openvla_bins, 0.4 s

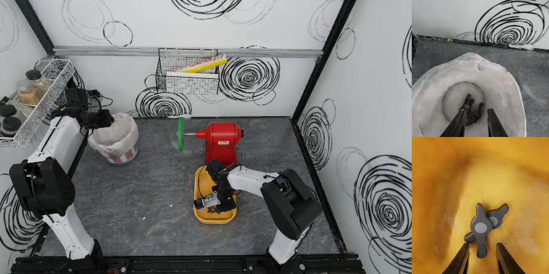R 55 283 882, -14 67 73, -30 -73 62, 32. L -407 -71 910, 11 -5 99, 98 -13 -12, 26. Camera 883, 1 -64 -76

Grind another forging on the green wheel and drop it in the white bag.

128 126 126 128 128 128 0 162 143 111 129 170 129 77
